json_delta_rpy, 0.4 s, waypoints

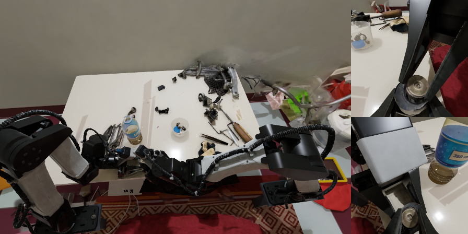R 157 135 62, 52 70 -48, 81 -59 2, 22. L 165 142 25, -5 -95 -29, -100 5 1, 39. Camera -77 43 691, 55 -7 -83, -12 -99 0

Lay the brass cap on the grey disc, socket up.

{"right": {"position": {"x": 1.6, "y": 0.5, "z": -3.7}, "rotation": {"roll": 0.3, "pitch": 0.1, "yaw": -0.4}, "grip": 0.17}, "left": {"position": {"x": -0.1, "y": -0.2, "z": -0.2}, "grip": 0.36}}
